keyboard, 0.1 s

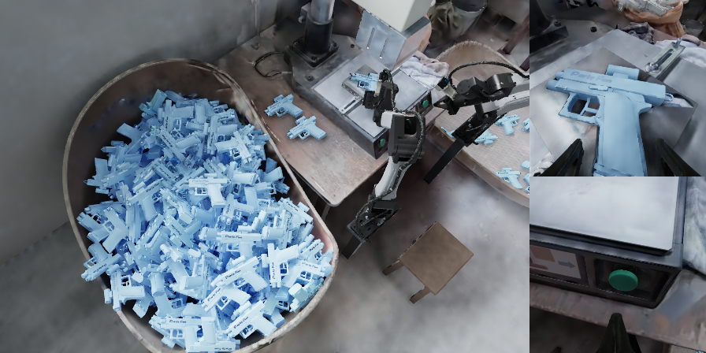R 727 1240 977, -53 76 37, 57 0 82, 0. L 458 1194 998, 7 48 88, 100 0 -7, 69. Camera 1319, 0 89 46, 100 0 0

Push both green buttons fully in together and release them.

L> a1 r3 s12
